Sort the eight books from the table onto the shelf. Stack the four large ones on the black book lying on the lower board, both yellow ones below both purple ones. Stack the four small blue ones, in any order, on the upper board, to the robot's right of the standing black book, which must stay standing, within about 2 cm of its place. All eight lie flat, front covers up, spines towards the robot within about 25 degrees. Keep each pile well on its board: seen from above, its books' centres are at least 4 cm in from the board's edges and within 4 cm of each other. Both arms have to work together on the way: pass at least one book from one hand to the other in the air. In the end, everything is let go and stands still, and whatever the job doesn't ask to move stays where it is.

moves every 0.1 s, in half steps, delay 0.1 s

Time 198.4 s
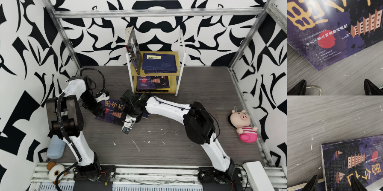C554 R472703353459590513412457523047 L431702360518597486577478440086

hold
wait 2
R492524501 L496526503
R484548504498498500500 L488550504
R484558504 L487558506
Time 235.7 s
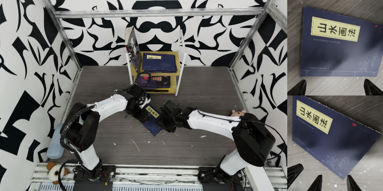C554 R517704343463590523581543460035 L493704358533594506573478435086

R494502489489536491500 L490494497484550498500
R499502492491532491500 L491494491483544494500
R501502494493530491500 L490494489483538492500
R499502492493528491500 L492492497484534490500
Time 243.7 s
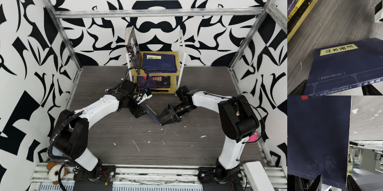C554 R518694344417545466545515412035 L494692365545584532552505415079

R490466514505500520500 L536488497538484499500
R490468514504500518500 L536484495532490496500
R490468514505500520500 L536478497523496491500
R488468516507500519500 L538472497516502486500
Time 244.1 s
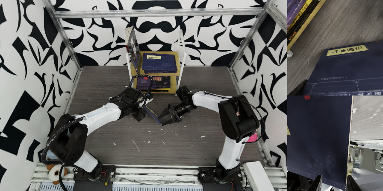C554 R519694344417545466544514412035 L494695365535582545558519421079

R488468516507500519500 L538472495512504482500
R488468514507500519500 L538472495512504482500
R488468516507500519500 L538472495510504483500
R486468514507500519500 L538472495510506483500
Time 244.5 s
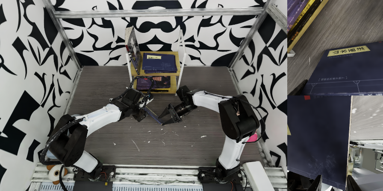C554 R519694344417545466544514411035 L494694365535581548559521422079

R486468514507500519500 L538474495508506483500
R486470514507500519500 L538474495508506483500
R486470514507500519500 L535474493506506485500
R486470514507500519500 L537474493506506485500
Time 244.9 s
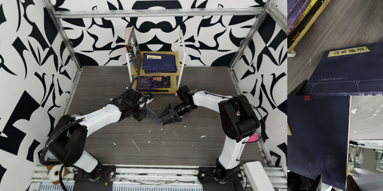C554 R519693344417545466544514411035 L494694365535581548559521422079

R487472510506498517500 L536476495509516491504
R489474508504498516500 L534478495510526497500
R491476505504498514500 L534480495510534503500
R490478503502498514500 L530482498511540507500
R501480490499498510500 L529480506514546512506
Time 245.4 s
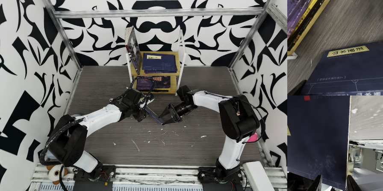C554 R519693344417544466544515411035 L495693366535580549553526419082

R511484476495498509500 L526484513515552518506
R520480471495498509500 L528488510515554522500
R526476466493498509500 L525490507515554522500
R533470461493498507500 L523494503517552524489
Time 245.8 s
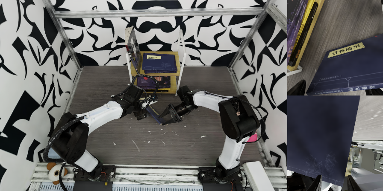C554 R520693344417544467544518412035 L499692367540581543529534410088

R536466457491500505500 L523492503521550521489
R534466457489500506500 L522494501521550521481
R532468457488500504500 L520494499523548521487
R525474462488500504500 L518496500523548519481
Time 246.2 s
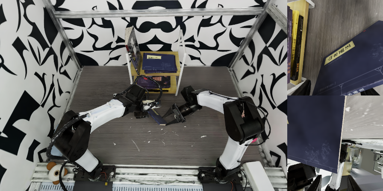C554 R524691343416544468544519412035 L502692365542582538503541409066

R521476463488500504500 L518496498523548519487
R515480466488500504500 L516496498523548517480
R512482468486500504500 L514498498523548517487
R510484468486500504500 L510498499523548517481
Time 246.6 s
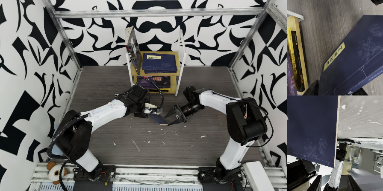C554 R526689342416544468544520412035 L504693362543583535477547415041

R508486471486500504500 L508498497523548517487
R508486471488500504500 L505500495523550517492
R508486473488500504500 L503502495522550515500
R507486477488500504500 L501504494520550515487
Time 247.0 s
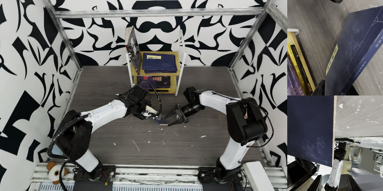C554 R526689340416543467544518412035 L504693360544584531455551427029

R504486485492500503500 L497506492520550515487
R501492490 L495506497514532510477
R499498494 L496504501507516505483
L494506501503504504493
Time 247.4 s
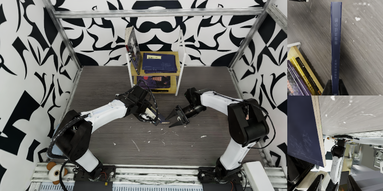C554 R527687338415540465544516411035 L505693359547583529440554442007

L490508501501500504493
L492506501498500502493
L492506501
L492506501
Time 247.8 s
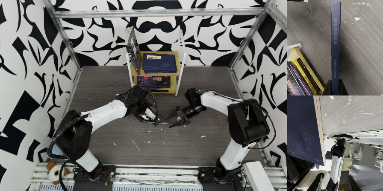C554 R527687338415540465544516411035 L505693359547584529439554442007

L492506501
L492506501
L492506501
L494506501
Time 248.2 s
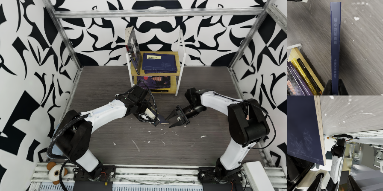C554 R527687338415540465544516411035 L505693359547584529438554443007

L494506501
L494506501
R525484490498498498500 L489486493495498505493
R552466479496494499500 L484464486491498507493
R572448482496496499500 L485430492495496507493
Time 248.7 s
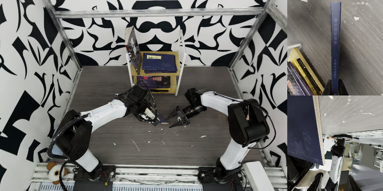C554 R529687337415540465544514411035 L504693358546585527438552442007

R580434491 L492400503503494504493
R553452493502496498500 L507396521522488499493
R527472492502494498500 L515406536538482499493
R508490485499494496500 L523418535548476499493
